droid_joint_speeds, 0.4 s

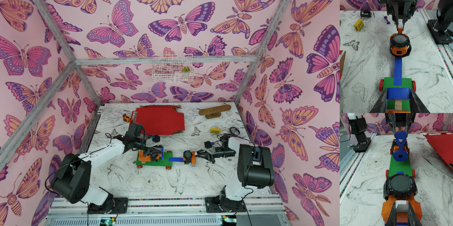R joints -9 94 45 -57 -71 -107, 230 -175 124, 5 95 -32, 100 -6 0, 15. L joints -28 88 51 -18 52 47, 246 28 155, -4 -87 -50, -100 4 2, 32. Camera -107 -27 906, 63 0 -77, -1 -100 -1

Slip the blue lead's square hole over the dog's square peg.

[0.00, 0.00, 0.00, 0.00, 0.00, 0.00, 0.85, -0.01, 0.00, 0.00, 0.01, 0.00, 0.00, 1.00]
